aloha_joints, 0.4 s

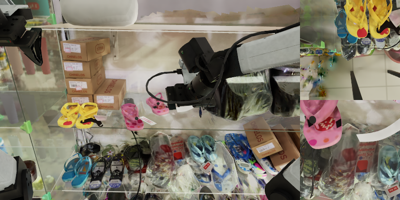R joints 36 72 47 -21 17 17, 311 -101 80, 71 16 -68, 22 -98 0, 94. L joints 22 63 92 -91 11 19, 195 316 238, 49 0 -87, 0 -100 1, 98. Camera -245 8 336, 92 0 -40, 1 -100 2
[0.381, 1.105, 1.609, -1.596, 0.185, 0.334, 1.00, 0.632, 1.252, 0.827, -0.366, 0.293, 0.294, 0.96]

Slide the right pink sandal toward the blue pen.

[0.381, 1.105, 1.609, -1.596, 0.185, 0.334, 1.00, 0.622, 1.671, 1.114, -0.200, 0.264, 0.235, 0.86]
